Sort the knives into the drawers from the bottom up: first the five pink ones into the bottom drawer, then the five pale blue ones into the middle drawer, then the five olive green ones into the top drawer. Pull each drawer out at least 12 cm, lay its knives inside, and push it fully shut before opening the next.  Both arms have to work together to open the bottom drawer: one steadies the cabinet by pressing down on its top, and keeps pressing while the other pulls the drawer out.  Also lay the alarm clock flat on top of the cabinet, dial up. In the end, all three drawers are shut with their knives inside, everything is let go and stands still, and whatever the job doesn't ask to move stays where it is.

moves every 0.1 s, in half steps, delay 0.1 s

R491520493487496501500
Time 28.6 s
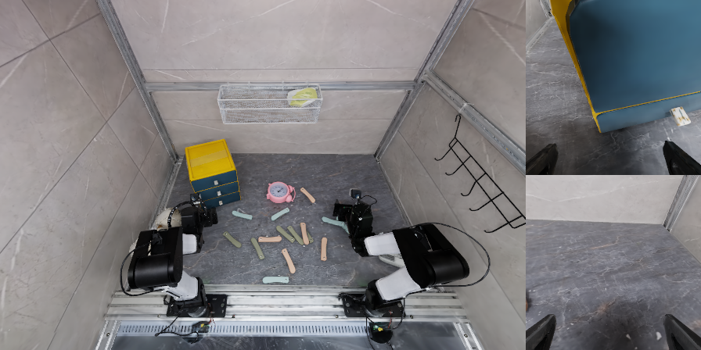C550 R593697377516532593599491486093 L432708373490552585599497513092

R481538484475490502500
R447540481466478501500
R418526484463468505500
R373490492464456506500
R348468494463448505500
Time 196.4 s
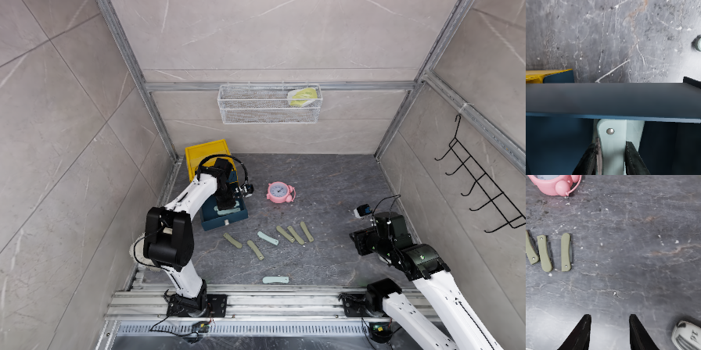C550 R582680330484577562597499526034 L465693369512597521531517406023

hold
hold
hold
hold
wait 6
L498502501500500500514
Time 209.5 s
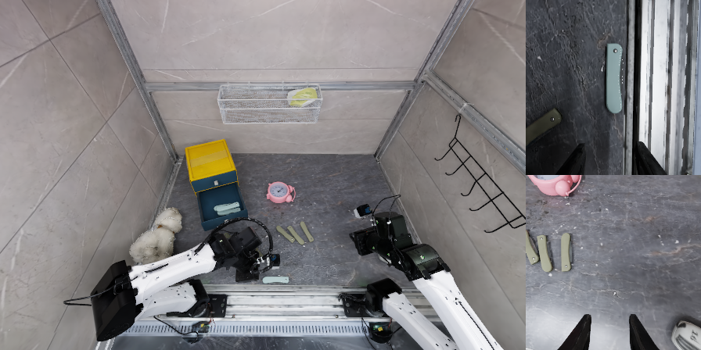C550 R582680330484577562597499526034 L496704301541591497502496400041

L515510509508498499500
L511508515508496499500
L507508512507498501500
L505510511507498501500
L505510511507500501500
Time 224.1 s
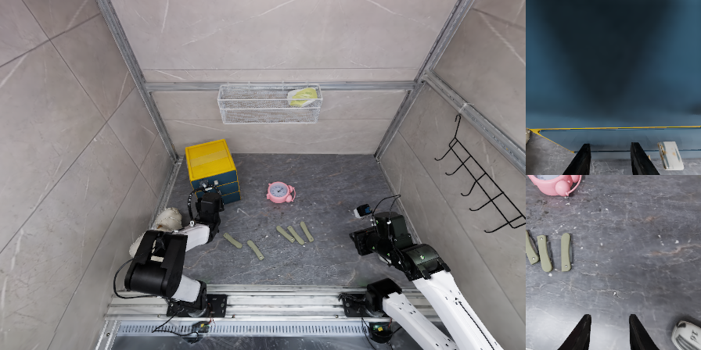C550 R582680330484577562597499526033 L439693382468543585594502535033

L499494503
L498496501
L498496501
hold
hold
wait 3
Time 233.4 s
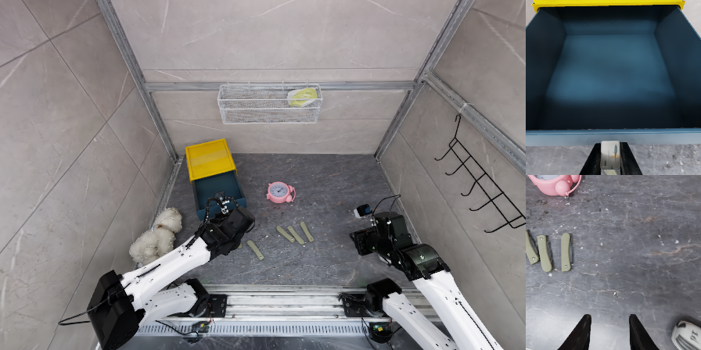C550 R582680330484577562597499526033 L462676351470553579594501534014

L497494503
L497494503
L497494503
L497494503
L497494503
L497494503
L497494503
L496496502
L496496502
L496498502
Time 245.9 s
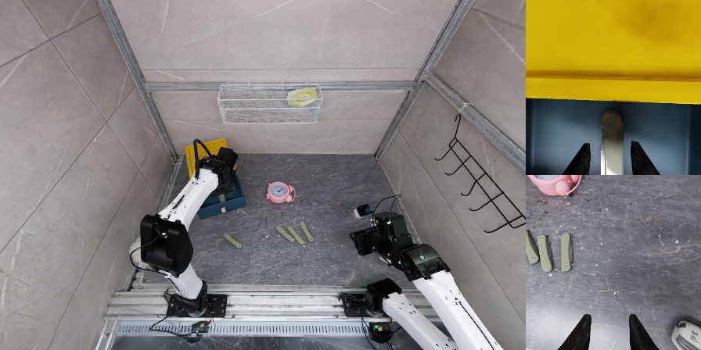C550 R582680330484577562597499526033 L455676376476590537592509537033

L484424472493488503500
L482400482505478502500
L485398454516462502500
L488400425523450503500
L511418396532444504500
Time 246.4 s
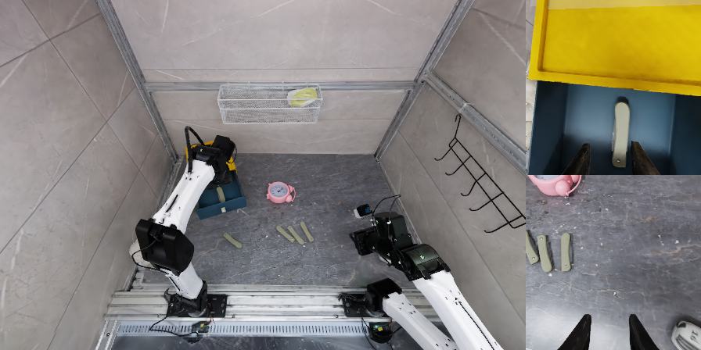C550 R582680330484577562597499526033 L453661373472589537588508546033

L532416383544440501500
L561462380547448498500
L577518382542452496500
L592586388529466497500
L602620401522474495500
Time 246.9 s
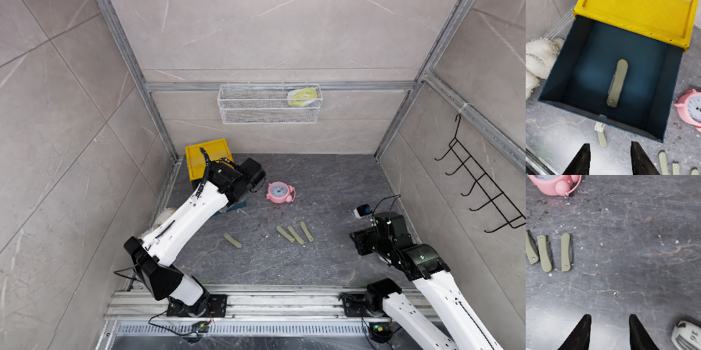C550 R582680330484577562597499526033 L472658348464580548577497563033

L579640424516474491505
L563648448511472489505
L532652472504466490505
L517652482498468490500
L499630487494472492500
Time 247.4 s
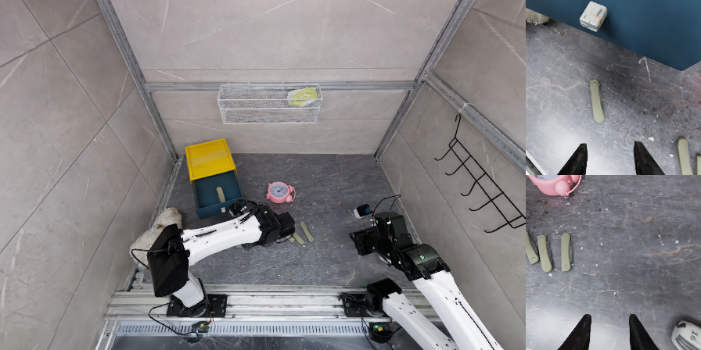C550 R582680330484577562597499526033 L481689335457578544569498572040

L489610489491476495500
L486576493492480497500
L482556492494484500500
L488532492496490500500
L490516491496492502500
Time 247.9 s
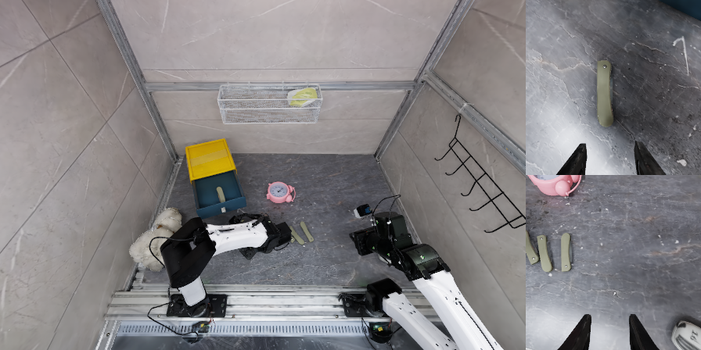C550 R582680330484577562597499526033 L479705334454581536562500579040

L492506492496494502500
L491504493497496503500
L490504491495496504500
L490502491496496506500
L490502491496496506500
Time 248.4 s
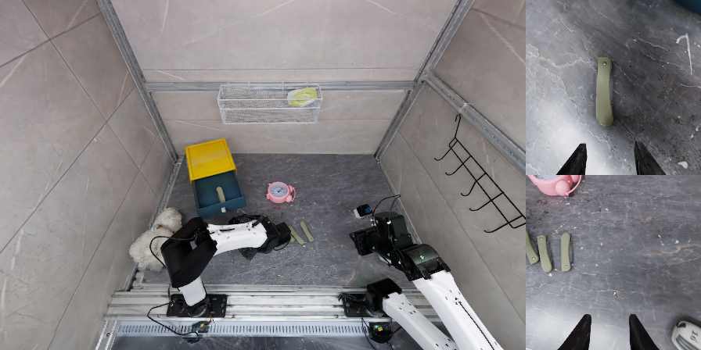C550 R582680330484577562597499526033 L479706334454582536561499579040

L491500493498498505500
L493498494
L497496497
L497498497
hold
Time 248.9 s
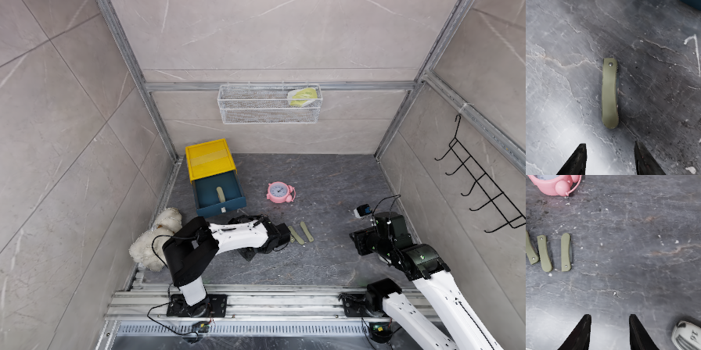C550 R582680330484577562597499526033 L478706333452581534560502580040

hold
hold
L509512511504502494500
L515524522506504489500
L504544524505504491500
L491558525504502494500
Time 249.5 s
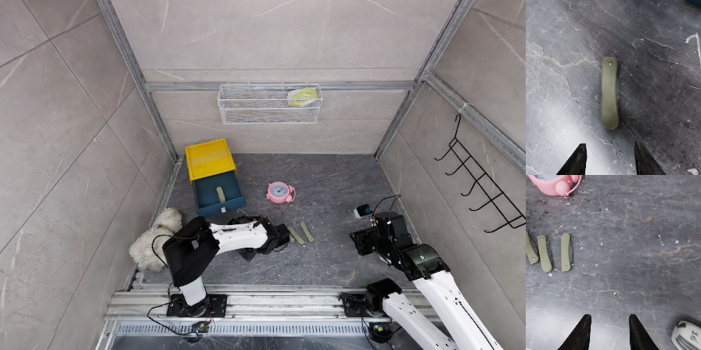C550 R582680330484577562597499526033 L478709334454582535560500580040

L485558521502502499500
L486552519501502502500
L494536518
L495524515503502501500
L499514513
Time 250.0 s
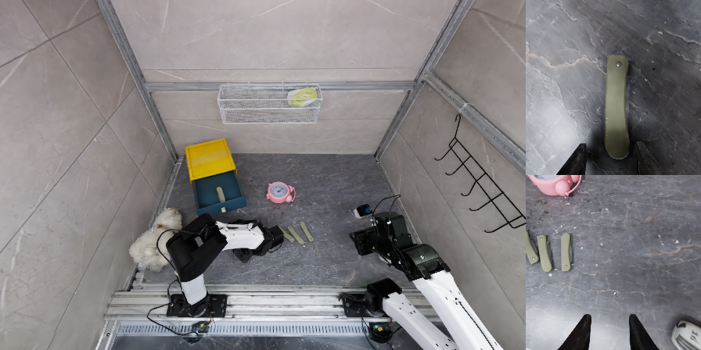C550 R582680330484577562597499526033 L473717334452582532558502581040

L501508513
L503506512
L500504511
L500504511
L500504511
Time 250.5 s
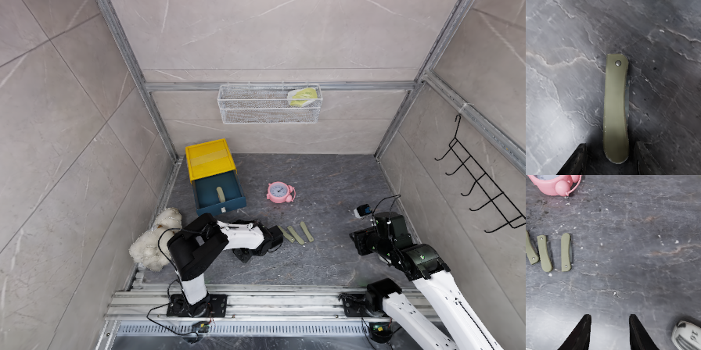C550 R582680330484577562597499526033 L474718335452582532558502581040

L499502509
L499502507
hold
hold
hold
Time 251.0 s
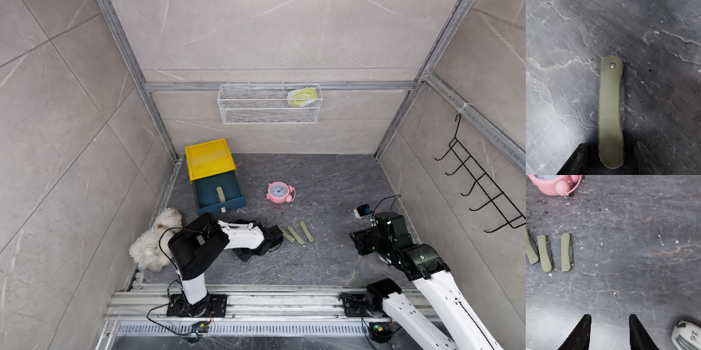C550 R582680330484577562597499526033 L474719336452581534559501581040

hold
hold
L499500498497500499470
L499500498497500499470
L501500497497500499484
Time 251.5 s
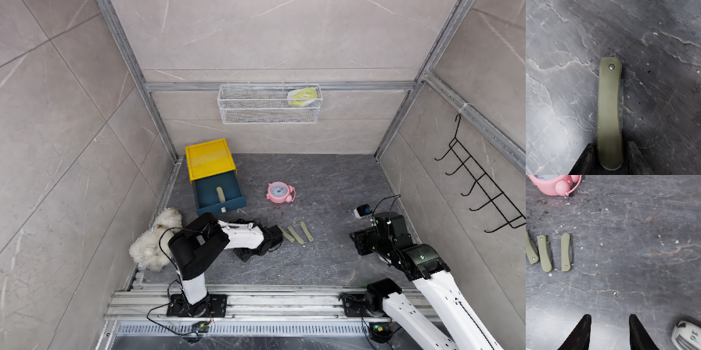C550 R582680330484577562597499526033 L473719336452581534559501580024

L503500497499500498490
L503500497499500498490
L503502497499500498490
L503500497
hold
L488472488494500507490
L473444477488500514490
L469412483495498515490
L474388500509496511490
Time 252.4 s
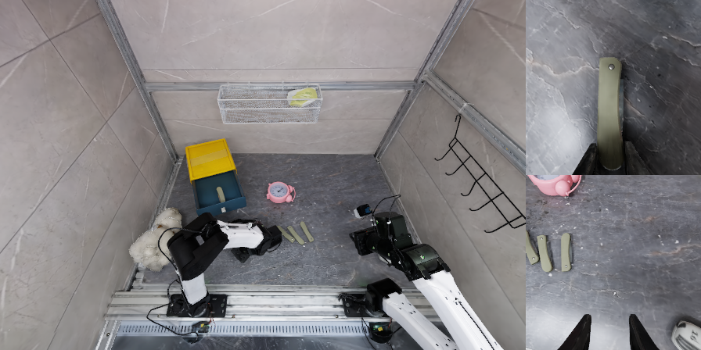C550 R582680330484577562597499526033 L470715334448580530559508580022

L484362483521516513490
L485346459526534522490
L510336435521574526490
L528332432514602529490
L536332451507614521490
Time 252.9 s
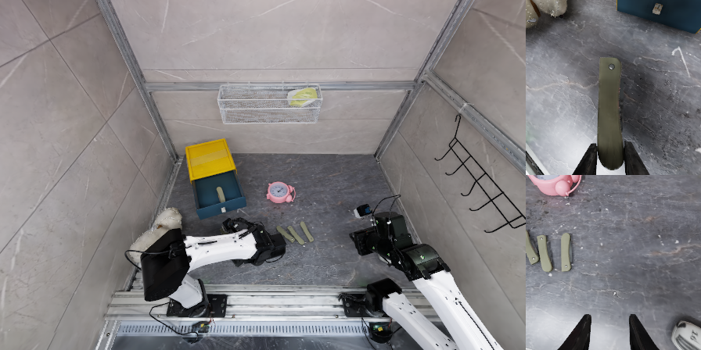C550 R582680330484577562597499526033 L474692326455574550577504563022

L535332468501618517490
L520348501498602512490
L509364518496592510490
L505392533494582511490
L509410537490578508490
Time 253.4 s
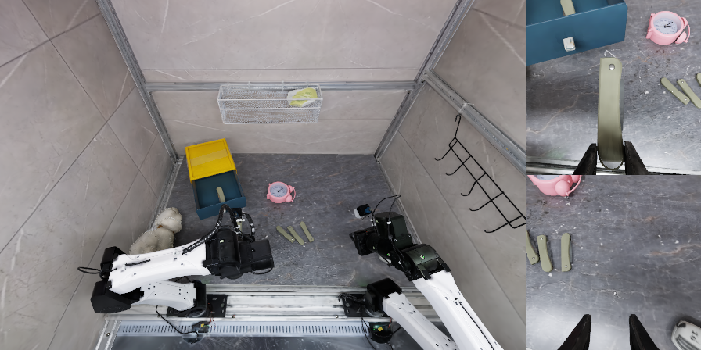C550 R582680330484577562597499526033 L480664321494575566600504504022

L510422546490578506490
L512426551490578502490
L496430575491572499490
L483434594493568499490
L464454621494568500490
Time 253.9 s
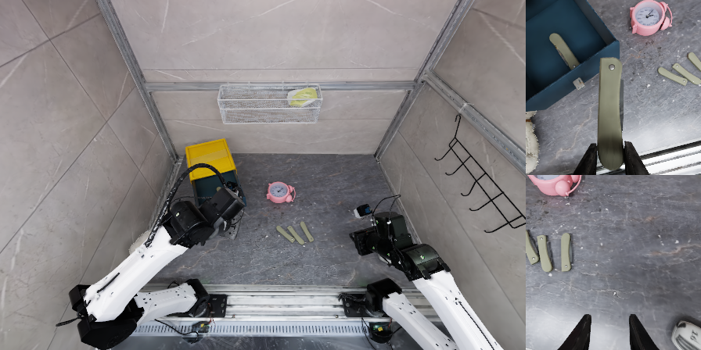C550 R582680330484577562597499526033 L469652335508585552596508473022

L453472638494572502490
L458508649493576505490
L468532652492576506490
L484538645502566504490
L493536641512554502490
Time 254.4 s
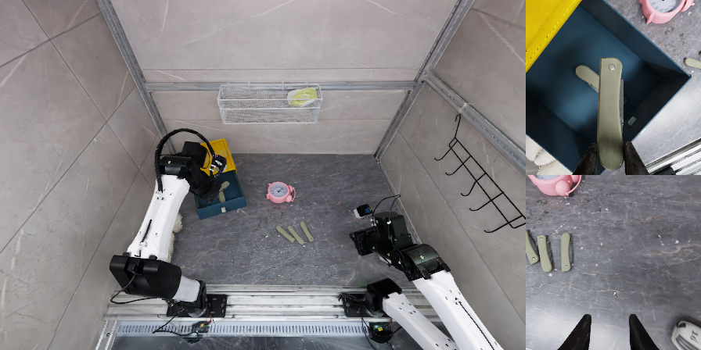C550 R582680330484577562597499526033 L455661363516594530583504445022

L500538595516536498490
L506538560517522495490
L509530527513514495490
L510524513508508494490
L508500518513504495490
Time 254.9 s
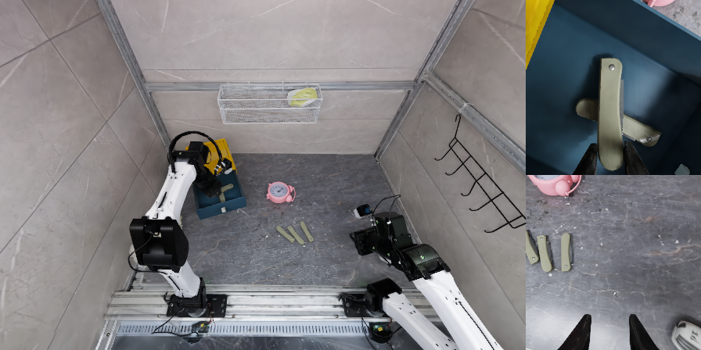C550 R582680330484577562597499526033 L454674370519595524574502433022

L507490517513504495490
L505488513511502495490
L505488511511502495490
L505488511509502496490
L504486509509502496490
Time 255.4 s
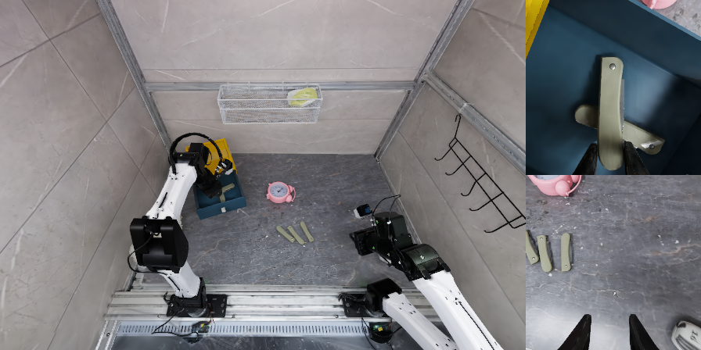C550 R582680330484577562597499526033 L455675371520595525574503433022

L504486509509502496490
L502486510509500496490
L502486510507500497490
L501488508506500498490
L502490506
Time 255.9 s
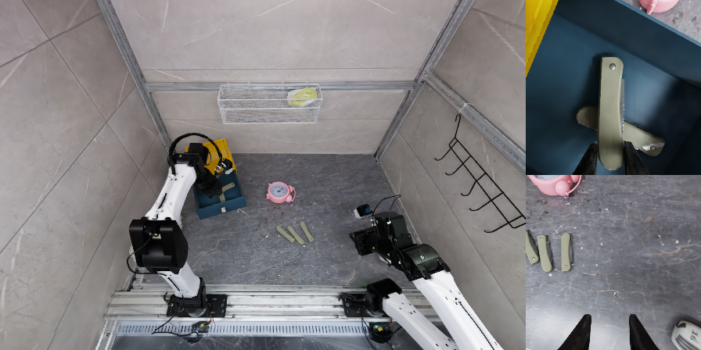C550 R582680330484577562597499526033 L455674372521594527573503432022

L502492504
L500492504
L500492504
L499494503
L499494503
L501496502
